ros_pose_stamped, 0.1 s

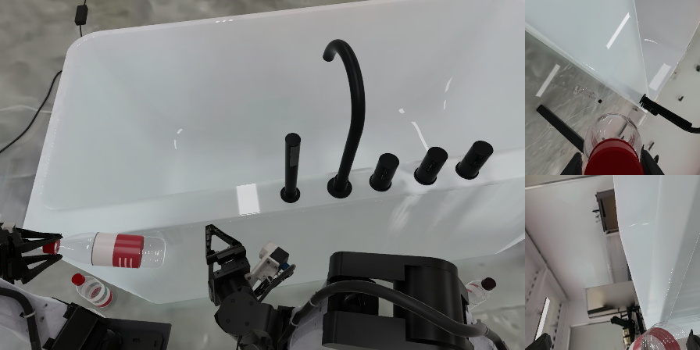R 179 134 657, 84 53 -10, -17 8 -98, 91. L 159 440 641, 56 -64 -53, 59 -14 80, 38. Camera -84 -4 1285, 56 8 -83, 9 -100 -4
right_pose: {position: {x: 0.1787, y: 0.1341, z: 0.6565}, orientation: {x: -0.618, y: 0.409, z: -0.278, w: 0.611}}
right_gripper: {position: 0.0911}
left_pose: {position: {x: 0.1588, y: 0.4397, z: 0.6410}, orientation: {x: 0.752, y: 0.447, z: 0.087, w: 0.478}}
left_gripper: {position: 0.0382}

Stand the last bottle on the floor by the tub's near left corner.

right_pose: {position: {x: 0.1787, y: 0.1341, z: 0.6570}, orientation: {x: -0.618, y: 0.410, z: -0.278, w: 0.611}}
right_gripper: {position: 0.0918}
left_pose: {position: {x: 0.1346, y: 0.4499, z: 0.6026}, orientation: {x: 0.797, y: 0.423, z: 0.102, w: 0.418}}
left_gripper: {position: 0.0273}
